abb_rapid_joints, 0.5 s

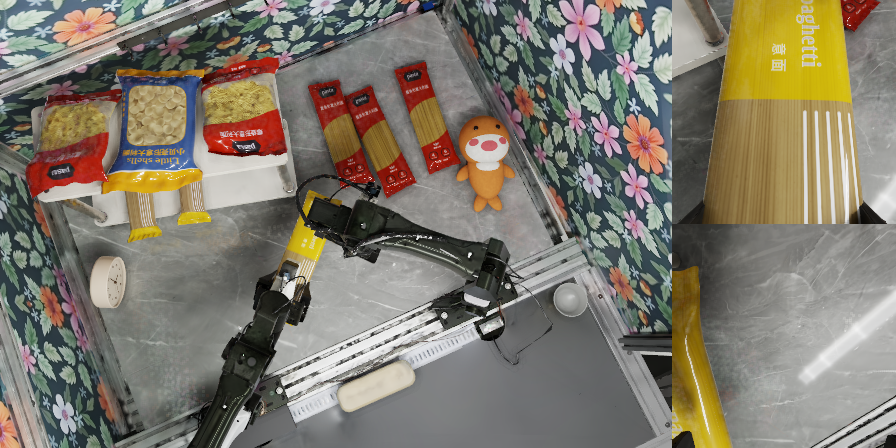R joints 47 100 101 -84 2 95, 241 -66 217, 10 6 -99, -75 -65 -12, 94. L joints -48 55 42 -29 -3 -2, 208 85 187, 53 -51 -68, -70 -71 -1, 73. Camera 51 44 1524, 17 -7 -98, -41 -91 0
T_ROB_R: MoveAbsJ [46.7,99.6,101.2,-84.4,2.0,95.4], vmax, fine, tool0;
T_ROB_R: g_MoveTo 94.1;
T_ROB_L: MoveAbsJ [-48.5,55.2,41.6,-28.6,-2.9,-2.5], vmax, fine, tool0;
T_ROB_L: g_MoveTo 72.8;

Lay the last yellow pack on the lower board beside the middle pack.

T_ROB_R: MoveAbsJ [33.8,84.5,84.8,-82.4,11.3,59.3], vmax, fine, tool0;
T_ROB_R: g_MoveTo 94.6;
T_ROB_L: MoveAbsJ [-33.1,64.5,39.1,-17.6,-11.9,-7.6], vmax, fine, tool0;
T_ROB_L: g_MoveTo 51.6;
